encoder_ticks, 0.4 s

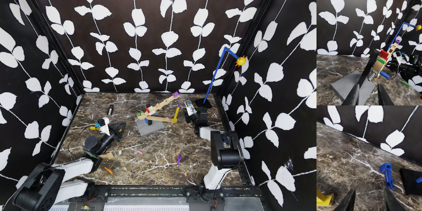R joints 1 100 47 30 -14 -20, 480 -255 117, 88 25 -39, 36 -91 22, 44. L joints -19 71 11 66 18 -27, 309 145 206, 80 -60 9, -57 -70 42, 28. Camera -118 -48 892, 64 -1 -77, 0 -100 1
2058,3189,2583,2386,1890,1818,44,1832,2857,2177,2795,2254,1740,28

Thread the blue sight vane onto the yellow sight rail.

2028,3337,2886,2013,1852,1752,44,2099,2894,2231,2890,2720,1894,29
